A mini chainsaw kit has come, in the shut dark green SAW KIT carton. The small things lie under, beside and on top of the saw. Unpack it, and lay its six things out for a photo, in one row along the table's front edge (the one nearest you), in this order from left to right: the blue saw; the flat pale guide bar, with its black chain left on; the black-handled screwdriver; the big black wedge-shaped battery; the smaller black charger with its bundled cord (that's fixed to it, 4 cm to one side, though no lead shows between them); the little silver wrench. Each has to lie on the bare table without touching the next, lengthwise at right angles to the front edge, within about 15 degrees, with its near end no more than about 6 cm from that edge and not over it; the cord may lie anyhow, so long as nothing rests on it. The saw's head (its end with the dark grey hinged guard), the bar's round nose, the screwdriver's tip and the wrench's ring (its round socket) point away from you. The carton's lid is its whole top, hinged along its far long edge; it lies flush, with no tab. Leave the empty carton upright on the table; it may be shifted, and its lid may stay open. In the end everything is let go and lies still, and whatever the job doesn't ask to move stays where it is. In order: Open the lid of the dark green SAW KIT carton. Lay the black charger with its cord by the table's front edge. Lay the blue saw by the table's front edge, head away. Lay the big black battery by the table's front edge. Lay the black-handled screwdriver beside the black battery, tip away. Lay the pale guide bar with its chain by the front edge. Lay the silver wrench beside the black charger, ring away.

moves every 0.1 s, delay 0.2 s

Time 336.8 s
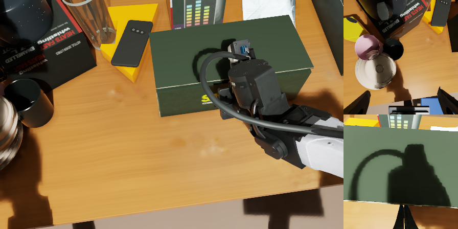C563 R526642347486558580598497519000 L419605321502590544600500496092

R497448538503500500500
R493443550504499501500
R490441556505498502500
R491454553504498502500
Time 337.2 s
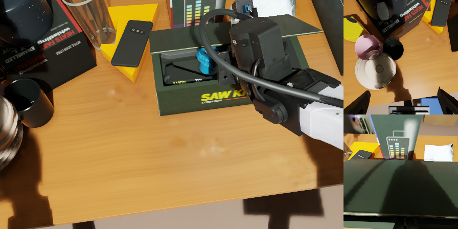C563 R525627359488555582599497516000 L419605321502590544600500496092

R491466548503497501500
R492475542502497501500
R495479531502497501500
R497482527502497501500
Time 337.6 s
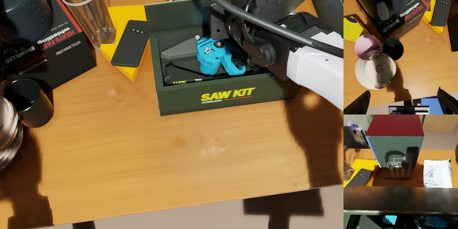C563 R522618373488554583599497516000 L419605321502590544600500496092

R498484524502497501500
R498485525502497501500
R498487522502497501500
R499488519502497501500
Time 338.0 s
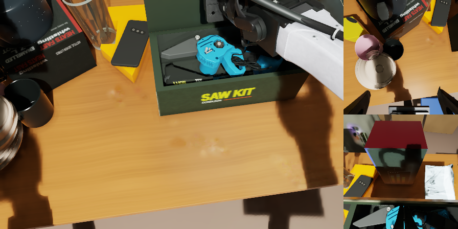C563 R520616381488554583599497516000 L419605321502590544600500496092

R500488516502498501500
R500488515502498501500
R501488515502498501500
R501488515502498501500
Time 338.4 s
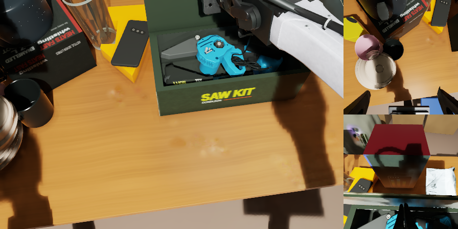C563 R519616385487554583599498517000 L419605321502590544600500496092

R502488514
R502489511
R503489508502498501500
R503489506
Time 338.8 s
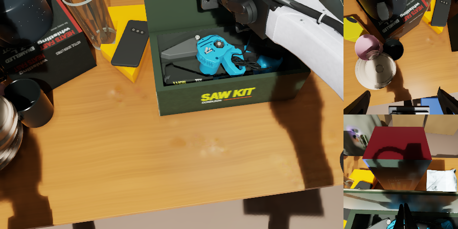C563 R518616388487554583599498517000 L419605321502590544600500496092

R503489506
R503489506
R503489506
R503490505
R502494503
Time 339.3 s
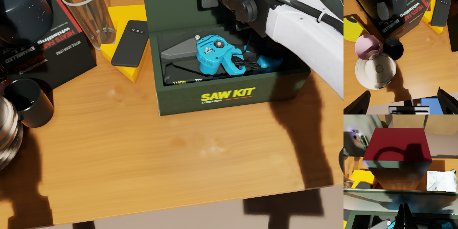C563 R518615389486554583598498517000 L419605321502590544600500496092

R500498501
hold
hold
R508510492496493496514
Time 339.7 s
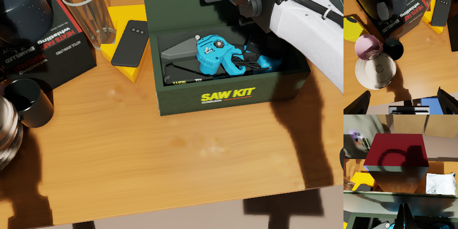C563 R519613390485552584598498518000 L419605321502590544600500496092

R516519483493486493509
R521523477491481491514
R521518473492477491507
R515505473495475493514
